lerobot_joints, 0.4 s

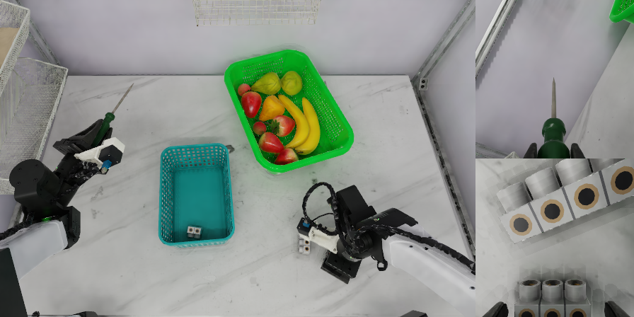R joints 23 78 36 -45 -3 -37, 181 -217 23, 2 6 -100, 87 -49 -1, 72. L joints 14 88 30 57 34 60, 414 309 212, 94 -35 -2, -20 -47 -86, 22. Camera 23 18 799, 48 0 -88, 0 -100 1
{"right_j1.pos": 23.1, "right_j2.pos": 78.3, "right_j3.pos": 35.9, "right_j4.pos": -44.8, "right_j5.pos": -2.6, "right_j6.pos": -37.0, "right_grip.pos": 78, "left_j1.pos": 14.4, "left_j2.pos": 88.1, "left_j3.pos": 29.8, "left_j4.pos": 56.8, "left_j5.pos": 34.3, "left_j6.pos": 59.7, "left_grip.pos": 24}

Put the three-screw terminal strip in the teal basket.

{"right_j1.pos": 23.7, "right_j2.pos": 79.1, "right_j3.pos": 35.1, "right_j4.pos": -42.8, "right_j5.pos": -2.7, "right_j6.pos": -35.8, "right_grip.pos": 78, "left_j1.pos": 14.4, "left_j2.pos": 88.1, "left_j3.pos": 29.8, "left_j4.pos": 56.8, "left_j5.pos": 34.3, "left_j6.pos": 59.7, "left_grip.pos": 0}
